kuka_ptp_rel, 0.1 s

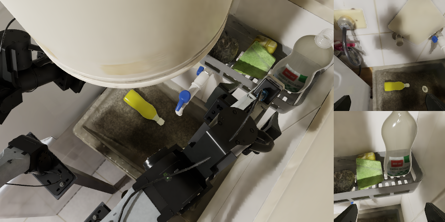R joints -10 71 75 -26 -8 -1, 396 -199 613, 92 -2 -39, -4 -100 -3, 84. L joints 18 45 42 -33 16 11, 274 195 483, 83 -2 -55, -2 -100 -1, 92. Camera 143 -201 1124, 24 21 -95, 66 -75 0

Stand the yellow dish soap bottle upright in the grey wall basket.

R: PTP_REL {A1 1.16, A2 -2.32, A3 -4.58, A4 0.01, A5 1.53, A6 3.39}
R: GRIP(84.4)
L: GRIP(92.2)
